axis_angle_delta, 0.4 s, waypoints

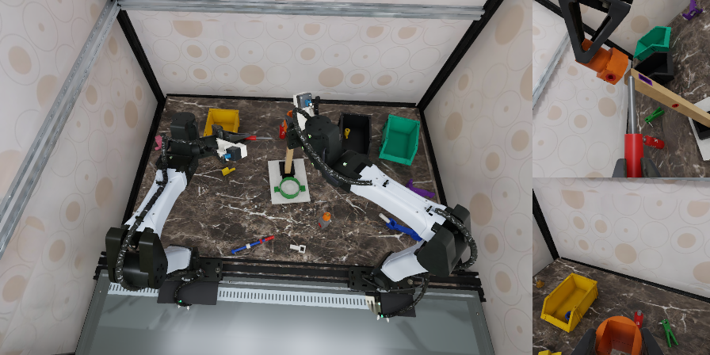R 370 3 345, 89 38 -26, 39 -92 -1, 31. L 327 134 294, 43 -87 -22, -60 -9 -80, 12. Camera -156 48 978, 46 3 -89, 5 -100 0

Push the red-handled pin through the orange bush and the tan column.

right position: 0.4 -0.3 -1.3; rotation: 0.04 -0.69 -0.72 0.8; gripper: 0.0
left position: 0.0 0.0 0.0; gripper: 0.0
